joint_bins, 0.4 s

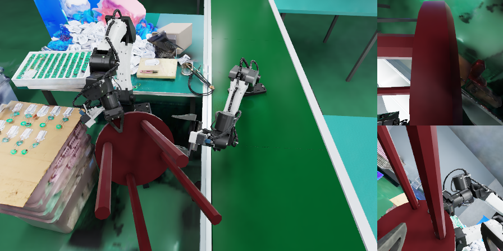R joints 141 145 100 82 61 -78, -354 169 231, 25 92 28, 62 -38 68, 94. L joints 160 56 49 -56 -16 65, -232 347 160, -50 -10 -86, 85 11 -51, 30. Camera -878 268 867, 63 -19 -75, -27 -96 2

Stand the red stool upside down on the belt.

128 128 128 128 128 128 255 129 127 127 130 129 130 0
